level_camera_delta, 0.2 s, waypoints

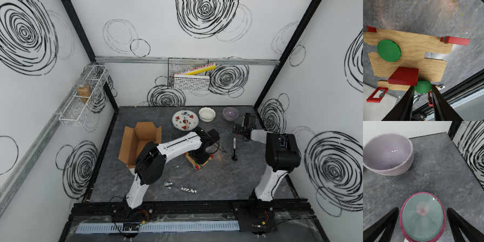R 434 827 624, 18 72 68, 97 0 -25, 90. L 105 778 366, 3 100 4, 71 1 -70, 34. Camera 884, 2 77 64, 100 -2 0

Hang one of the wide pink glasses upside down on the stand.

R501500504501499500501 L500500500500500500495
